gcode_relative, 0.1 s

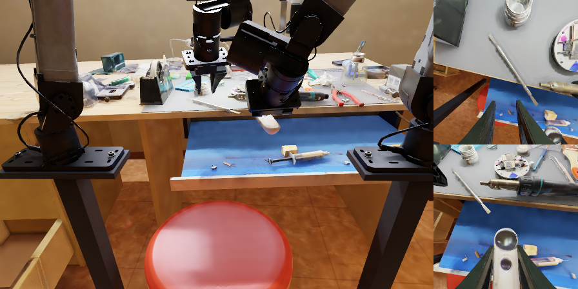R 170 -61 35, 69 14 -71, 19 -98 -1, 36. L 248 73 66, 29 9 -95, 32 -95 1, 34. Camera -414 1 270, 88 7 -48, 6 -100 -3

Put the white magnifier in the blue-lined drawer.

T1 G91 G1 X7.9 Y8.9 Z-20.8 A-0.3 B0.0 C-1.1 S0.0
T2 G91 G1 X9.9 Y-0.6 Z-7.8 A0.7 B-0.3 C7.5 S34.3
